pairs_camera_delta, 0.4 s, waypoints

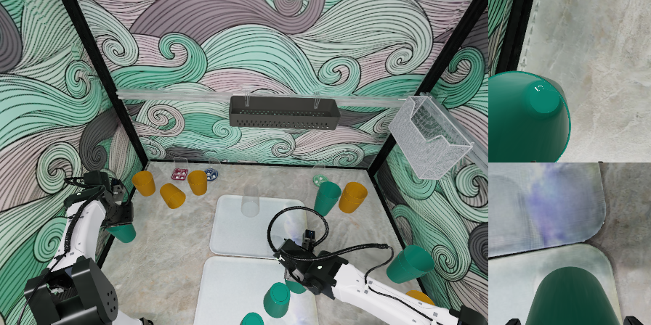R 182 332 724, 11 30 95, 98 15 -16, 64. L -408 193 781, -12 40 91, 97 -13 18, 35. Camera 852, 1 -69 -72

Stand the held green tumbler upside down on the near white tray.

R: position x=+0 y=-3 z=+3 rotation rx=+0.3 ry=-0.9 rz=+0.1 grip=+15 | L: position x=-10 y=+14 z=+51 rotation rx=+0.6 ry=-0.1 rz=+0.7 grip=-9
